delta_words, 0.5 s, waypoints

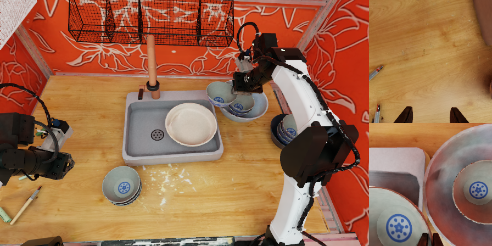R 219 528 504, -25 89 37, 97 20 16, 6. L -314 571 228, 9 92 37, 98 0 -21, 38. Camera 717, 5 83 56, 100 -7 0

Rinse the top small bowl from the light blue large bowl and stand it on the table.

R left 82 up 17 near 24 tipaway 4 tipleft 1 close 6 L down 1 ccw 1 open 1
